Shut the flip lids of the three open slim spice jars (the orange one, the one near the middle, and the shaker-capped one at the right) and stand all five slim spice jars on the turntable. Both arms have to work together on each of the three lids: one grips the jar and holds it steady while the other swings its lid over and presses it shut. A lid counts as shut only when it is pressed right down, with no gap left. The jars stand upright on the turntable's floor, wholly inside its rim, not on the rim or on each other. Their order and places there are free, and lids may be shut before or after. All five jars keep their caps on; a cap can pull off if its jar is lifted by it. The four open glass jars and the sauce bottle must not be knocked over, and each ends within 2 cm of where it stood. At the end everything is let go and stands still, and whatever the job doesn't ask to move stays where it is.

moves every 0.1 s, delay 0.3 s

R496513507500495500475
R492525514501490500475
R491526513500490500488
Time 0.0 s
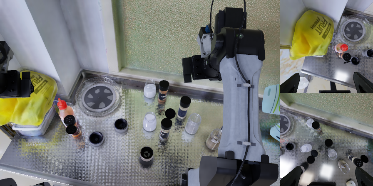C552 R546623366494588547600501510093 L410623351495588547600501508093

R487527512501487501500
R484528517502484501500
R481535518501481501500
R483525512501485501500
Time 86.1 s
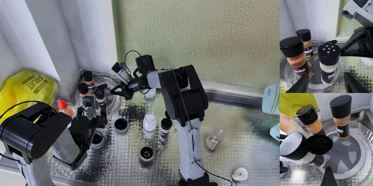C552 R469682394412547503519530594000 L458678378513517598599500487062

L500501502
L501500502
L501500502
L501499502
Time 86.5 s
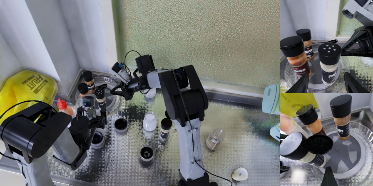C552 R469682394412547503519530593000 L458678378513517598599500487062

hold
hold
hold
hold
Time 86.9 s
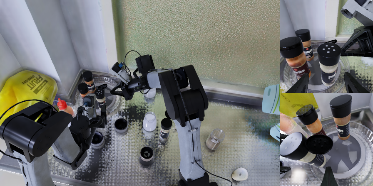C552 R469682394412547503519530593000 L458678378514517598599501486062

R493499500 L502503506
R486499501 L504506512
R488499501 L503506510
R485501500 L503506509
R483503498 L503505510
R481504498 L503506511
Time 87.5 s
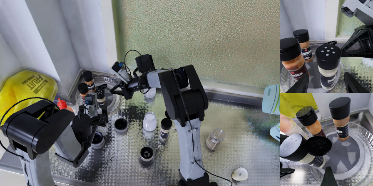C552 R468681395412546504520529594000 L459679381514517598599501486062

R485505498 L502505507
R490508498 L501504505
R493509498 L501504505
R494509498 L501504507
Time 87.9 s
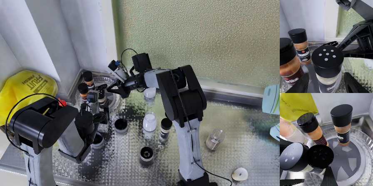C552 R465680395411546505519528594000 L460681384514517598599501486062

R494509498 L502505507
R494508498 L501504507
R495507497 L501504504
R496504498 L500502502
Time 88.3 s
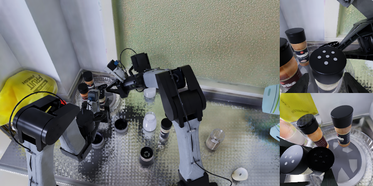C552 R464680395411546505520528594000 L460682387514517598599501486062

R498502499 L500502500
hold
hold
hold
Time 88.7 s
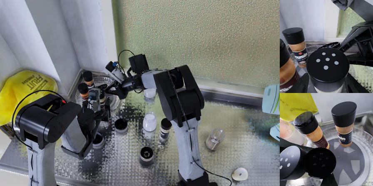C552 R463681395412547504520529594000 L460683388514517598599501486062

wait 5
L500500500500500500460
L500500500500500500460
L500500500500500500460
L500500500500500500464
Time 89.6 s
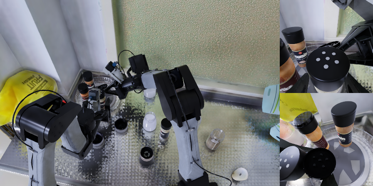C552 R463682395412547504520529594000 L460683388514517598599501486051

L500500500500500500464
L500500500500500500464
hold
hold
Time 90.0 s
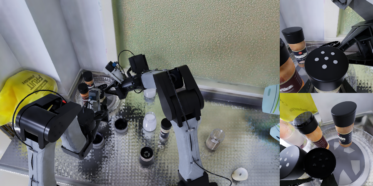C552 R463682395412547504520529594000 L460683388514517598599501486038

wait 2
R500495501
R499490503
R498484505500500499500
R497477509
R496473512503500499500
R496472513504500499500
R496471512505500499500
R495470511506499499500
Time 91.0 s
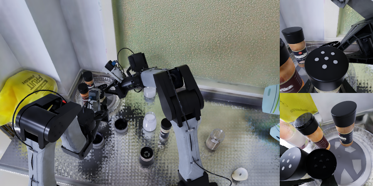C552 R463681394413549503521532592000 L460683388514517598599501486038

R495471506505499499500
R494469504506499499500
R494469500506500499500
R494465499507500500500
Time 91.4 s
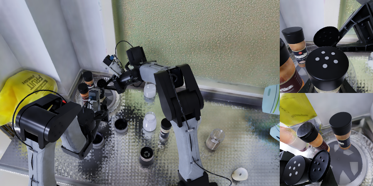C552 R462676396414551502522533592000 L460683388514517598599501486038

R495462496507500500500
R495458494507500500500
R496460492506500500500
R497464490506500500500
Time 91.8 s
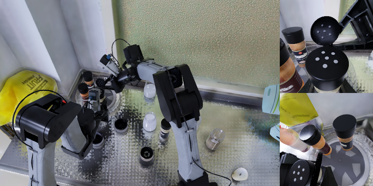C552 R460674395415553501522534592000 L460683388514517598599501486038

R498469487505500499500
R499474483504500499500
R501482480503501499500
R500488478
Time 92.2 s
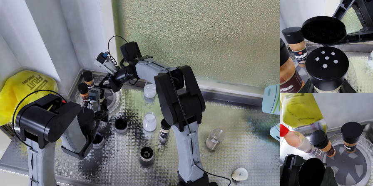C552 R459669392416555502522531593000 L460683388514517598599501486038

R500490484501500499500
R502495491
R504497495
R504500494
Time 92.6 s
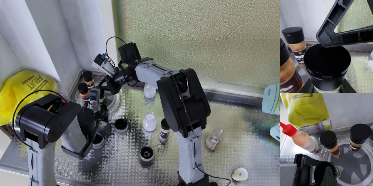C552 R458666388417556503522528593000 L460683388514517598599501486038

R504503494
R505506494
R505509494
R505509494
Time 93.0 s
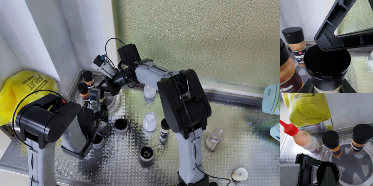C552 R458666387417555503522527594000 L460683388514517598599501486038

R505509494498501497500
R505509494498501497500
R505509494498501497500
R505509494498501497500
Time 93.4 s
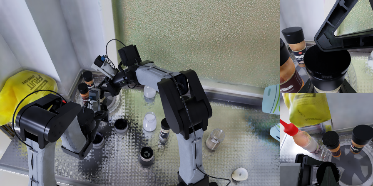C552 R458666386416554504521526594000 L460683388514517598599501486038

R505509494497501497500
R504508495497501497500
R504508497498501497500
R503507497498501498500
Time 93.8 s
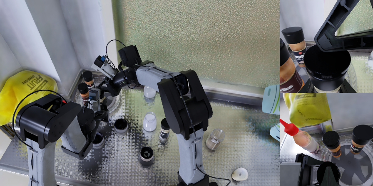C552 R458666386416554504521526594000 L460683388514517598599501486038

R503507498
R502506499
R502506499
R502506499
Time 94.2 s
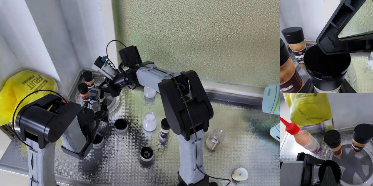C552 R458667385416554504521526594000 L460683388514517598599501486038

R501506499
R501506499
R502506500
R502506500
R501506499
R501506499
R502506499
R504496499
R506487499
R519482499
R530478503503502500500
R531476506506501501500
R534473503509505501500
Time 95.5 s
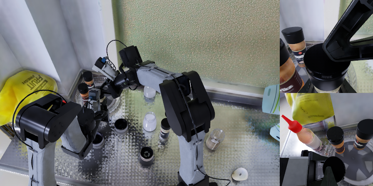C552 R460666383418557501522530593000 L460683388514517598599501486038

R532463498513507502500
R534458492513510501500
R522459501512507502500
R523464500511509501500
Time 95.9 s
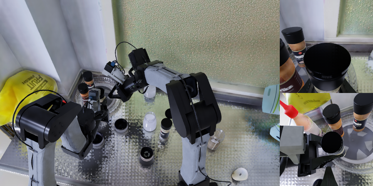C552 R471670379423564501529535589000 L460683388514517598599501486038

R527470495509511500500
R534469490508514499500
R524466499509511501500
R523467498509511500540 L501495502
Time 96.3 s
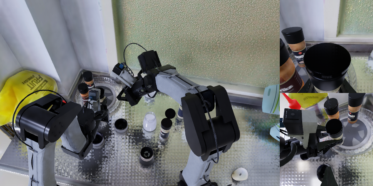C552 R481666373427567510538529588000 L460683388514517598599501486038

R526471492508512499540 L501489503500499500490
R532471487508514498540 L502484505501498500490
R523469496510511500531 L502484504
R522471495509511500521 L503479510503495499490
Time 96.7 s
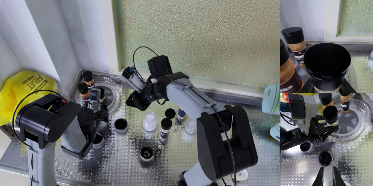C552 R489664369432571518549525584017 L460683388514517598599501486038

R525474490508512499506 L505474516503492499490
R530473484508514498500 L506469521504490498490
R521471494510511500500 L506470515506492497490
R520475493510512500500 L506468513507491496490
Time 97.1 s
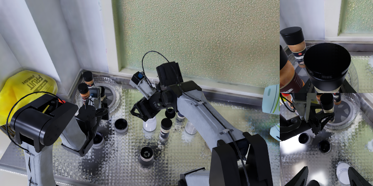C552 R499662360441576527561520577069 L460683390511522597599503488038

R523481487508513499500 L507469510505490497490
R529482481508515498500 L510465512505489497490
R520478492510512500500 L507465509506491496490
R521485495510512500500 L505468506507490496490
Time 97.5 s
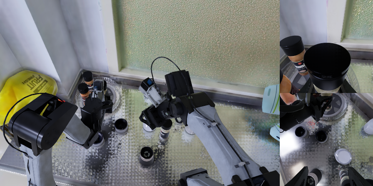C552 R508661353449579535571515569069 L462679395503522598600504495038

R525493492509513499500 L504474503505489496490
R530500487508515497500 L506475502505489497490
R520491496509511499500 L504476502505491496490
R521493500510511499500 L498484509505489496490
